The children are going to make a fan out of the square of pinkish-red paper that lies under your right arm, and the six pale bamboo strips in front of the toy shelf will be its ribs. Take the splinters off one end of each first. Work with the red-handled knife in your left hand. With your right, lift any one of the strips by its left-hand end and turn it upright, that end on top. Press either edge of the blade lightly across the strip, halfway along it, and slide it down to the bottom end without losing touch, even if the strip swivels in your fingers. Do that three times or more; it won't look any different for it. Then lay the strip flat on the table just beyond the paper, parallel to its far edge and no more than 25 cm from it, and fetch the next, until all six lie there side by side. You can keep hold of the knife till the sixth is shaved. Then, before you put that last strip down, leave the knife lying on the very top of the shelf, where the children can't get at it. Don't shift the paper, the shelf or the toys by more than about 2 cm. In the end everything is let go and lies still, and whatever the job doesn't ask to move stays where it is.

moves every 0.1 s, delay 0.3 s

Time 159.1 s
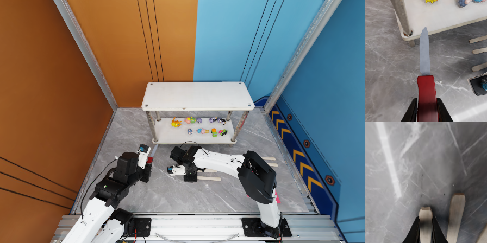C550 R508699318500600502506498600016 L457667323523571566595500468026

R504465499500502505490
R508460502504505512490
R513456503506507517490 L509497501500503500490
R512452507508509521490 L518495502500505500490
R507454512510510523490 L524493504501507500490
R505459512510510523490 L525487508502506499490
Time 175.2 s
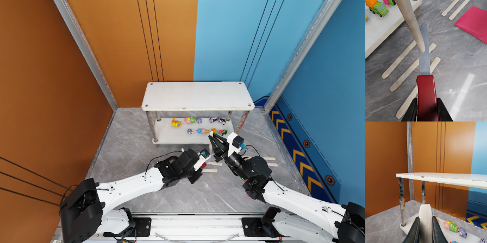C550 R527624335436474573575500566016 L519673321557572539557500418026

R499505501 L491487507501497499490
R499505501 L492488506501497499490
R500503501 L492490505
L493493503
L494494502
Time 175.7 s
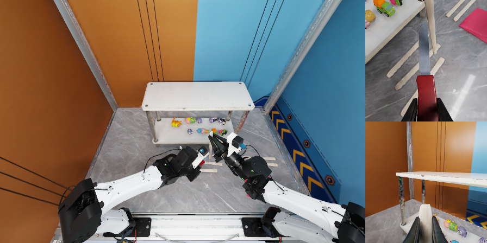C550 R526625335436475573575500566016 L517671323556572541559500419026

L494494502
L494494502
L495494502
L497497501
L498501501
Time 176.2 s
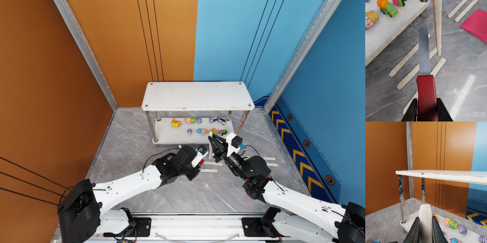C550 R526625336436476573575500566016 L516670323556572541560500420026

L499503500
L499502500
hold
L500502500
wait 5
R507505502498497496490 L485501500500496500490
R514511503496495492490 L470501499500491500490
R519516504494492489490 L456501498500487500490
R510516500494492490490 L464500499499489500490
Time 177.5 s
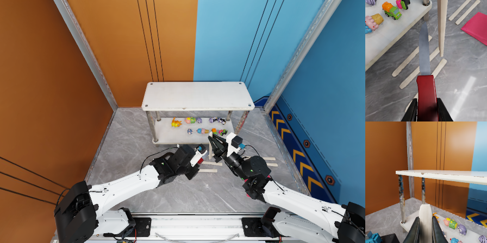C550 R526626336435477573575499566016 L516669324556572542560500420026

R504522499492489488490 L464502500499489501490
R505525499491488487490 L461506499498488502490
R511524501491487486490 L452509497498486503490
R507516498494490489490 L463506497498489502490
R505516496494488489490 L463505497498488502490
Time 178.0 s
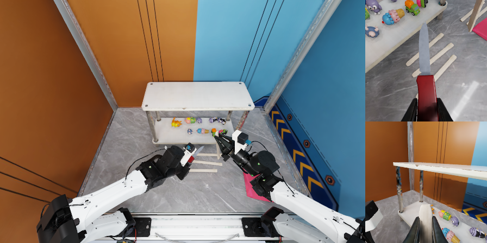C550 R535630338430489570571496570016 L502667324551570550570500429026

R506518495493487487490 L461507497498488502490
R513519499493487486490 L451509496498485502490
R509516498494490489490 L463508496498489502490
R506520495493488489490 L464508496498489502490
R508524496491487487490 L462509496497489502490
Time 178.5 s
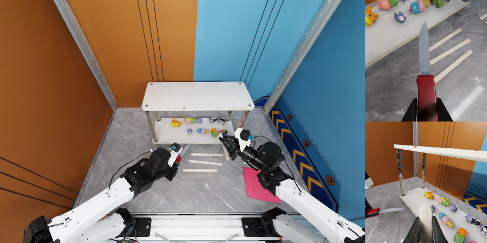C550 R542635341424504565564492576016 L486666324543570558581499441026

R514525499491487486490 L452510496497486503490
R510520498493490489490 L465509495497490502490
R508523494492488489490 L467509493496491502490
R510524493491487489490 L465511493496491502490
R515524496491487487490 L456511493496489502490
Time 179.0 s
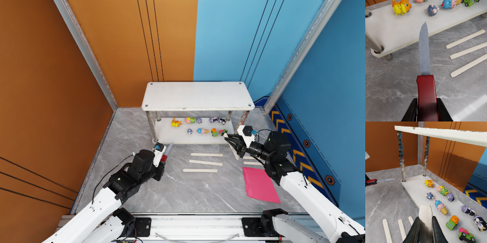C550 R549639343420519557556489582016 L470665324532569565590499457026

R511520494492490490490 L469510493497493502490
R513526491490487488490 L486511493496499502490
R518530492488485485490 L500512493496503502490
R527534496486483482490 L503511494496504501490
R530538492484482481490 L503510495497503501490
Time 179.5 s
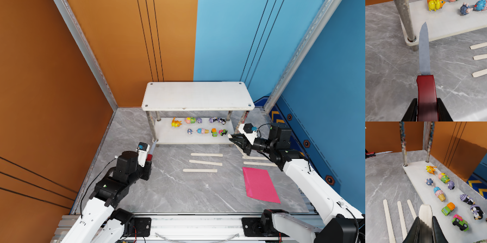C550 R554645344419535547546487588016 L456664324521569570596500471026

R529540485483481481490 L502509496497502501490
R530541483483481481490 L501507496
R520530480486485486490 L501504498
R522529481486486487490 L501502499
R525529483486487487490
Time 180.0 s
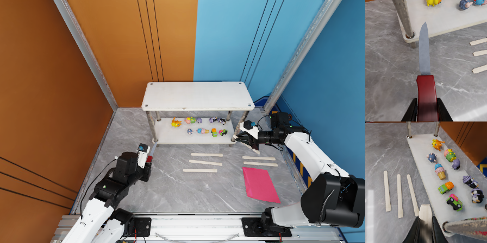C550 R567655351425560529528489595016 L457667323522571567595500469026

R526527488487489489490
R529531489488492492490
R529531488489493495490
R531531492490494497490
R523524492491495499490
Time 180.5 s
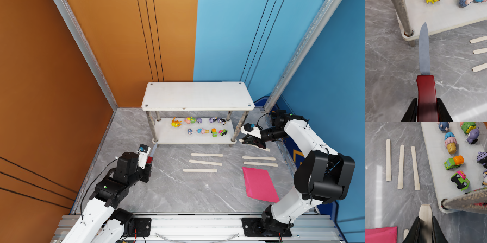C550 R578665351434574515515493599016 L457667323522571567595500468026

R519526494492496501490
R517527497493497502490
R519532502493497503490
R515527500494498503490
R505532498495498503490
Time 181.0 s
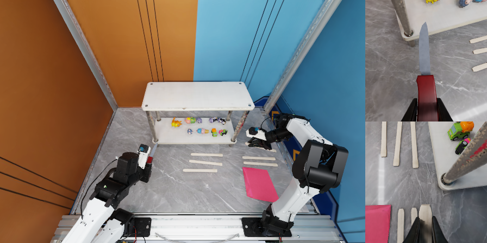C550 R590675354438578511511495599016 L457667323522571567595500468026

R495535496496498503490
R491545495495498503490
R490542492493499504490
R489537491493499504490
R489531491494499504490
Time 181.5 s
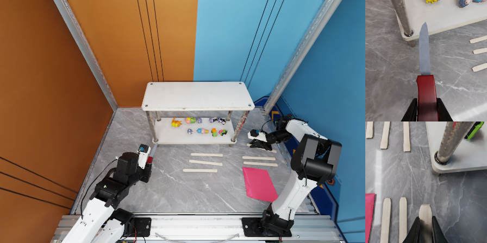C550 R595687358439578511511495599016 L457667323522571567595500468026

R490531490494499504490
R491532490494499504490
R492527490494499504514
R493521489494499504511
R493516489494500504508
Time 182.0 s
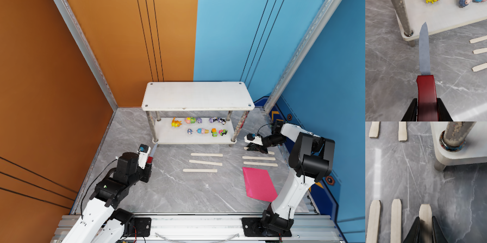C550 R594695358439578510511496599016 L457667323522571567595500468026

R492511486493500505500
R491509485492500505500
R491508484492500505500
R492507485492500505500
R493497486493499504500
